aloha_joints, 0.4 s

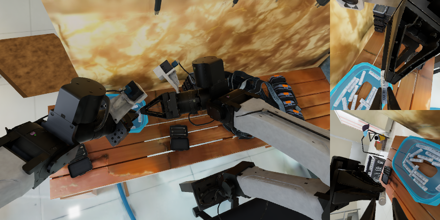R joints 11 75 37 -8 -59 25, 263 -114 152, 20 91 -37, 30 -42 -86, 26. L joints -50 96 64 -10 17 12, 260 -78 148, 23 -74 -64, -95 -32 3, 9. Camera 89 -30 615, 32 -26 -91, -32 -93 16
[-0.868, 1.683, 1.122, -0.170, 0.304, 0.215, 0.10, 0.185, 1.314, 0.643, -0.143, -1.022, 0.438, 0.27]

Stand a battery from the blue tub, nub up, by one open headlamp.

[-0.870, 1.686, 1.124, -0.178, 0.299, 0.211, 0.06, 0.204, 1.321, 0.635, -0.077, -1.004, 0.479, 0.26]
